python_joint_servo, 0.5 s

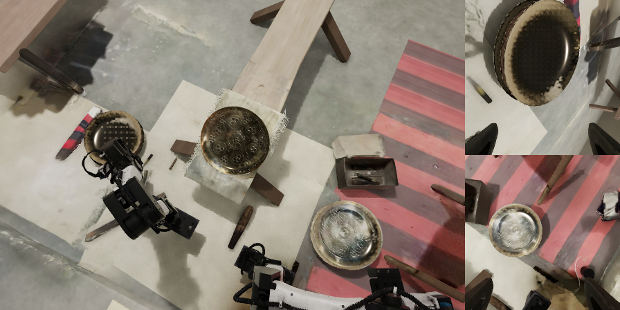R joints -70 76 98 -83 -7 -12, 115 -456 472, 28 -40 -87, -83 -56 0, 94. L joints 66 80 23 9 -1 -92, 131 495 190, 26 62 -74, 27 69 68, 93. Camera 67 -32 1218, 24 13 -96, 47 -88 0
right.servo_j([-1.218, 1.333, 1.714, -1.449, -0.123, -0.211])
right.gripper.move(0.094)
left.servo_j([1.143, 1.397, 0.407, 0.162, -0.018, -1.612])
left.gripper.move(0.093)

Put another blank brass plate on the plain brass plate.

left.servo_j([1.141, 1.389, 0.411, 0.044, -0.020, -1.612])
left.gripper.move(0.094)
